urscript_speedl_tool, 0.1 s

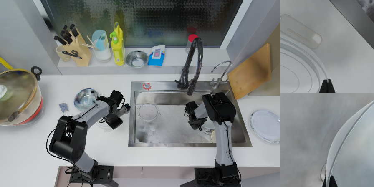R 385 1113 446, 45 87 19, 75 -49 44, 3. L -159 910 359, 0 100 0, 66 0 -75, 2. Camera 1167, -1 85 52, 100 2 0

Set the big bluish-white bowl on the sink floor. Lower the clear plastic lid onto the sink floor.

speedl(in_tool([-0.003, 0.004, -0.003, 0.00, 0.00, 0.00]), a=5) # right
rq_move(255) # right
speedl(in_tool([0.000, 0.000, 0.000, 0.00, 0.00, 0.00]), a=5) # left
rq_move(255) # left
